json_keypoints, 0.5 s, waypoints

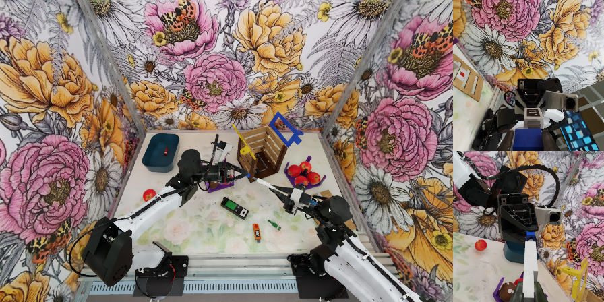R 178 -100 309, 39 90 19, 79 -43 44, 8. L 225 -4 325, 0 -100 1, -46 1 89, 24. Camera -138 63 879, 64 -1 -77, 0 -100 1
{"right": {"points": [130.8, -208.4, 286.0, 166.6, -94.2, 302.4, 188.9, -106.5, 314.8]}, "left": {"points": [225.7, 116.2, 323.3, 215.4, -3.5, 344.5, 235.4, -4.2, 305.6]}}

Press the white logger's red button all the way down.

{"right": {"points": [130.7, -208.4, 286.1, 169.2, -95.7, 304.1, 186.1, -104.9, 313.4]}, "left": {"points": [222.1, 107.5, 326.1, 209.1, -11.8, 345.3, 226.5, -13.0, 311.4]}}
